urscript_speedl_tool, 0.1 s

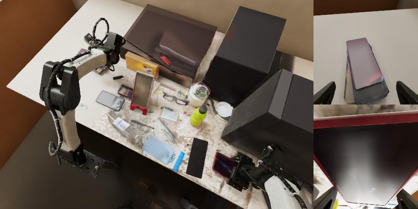R 317 756 25, -22 96 18, -47 6 -88, 89. L -312 676 576, -65 53 55, 62 -5 78, 93. Camera 794, 0 92 40, 100 0 0

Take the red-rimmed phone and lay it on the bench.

speedl(in_tool([0.003, -0.003, 0.011, -0.01, -0.03, -0.01]), a=5) # right
rq_move(122) # right
speedl(in_tool([0.033, 0.068, 0.072, 0.24, -0.08, -0.26]), a=5) # left
rq_move(0) # left
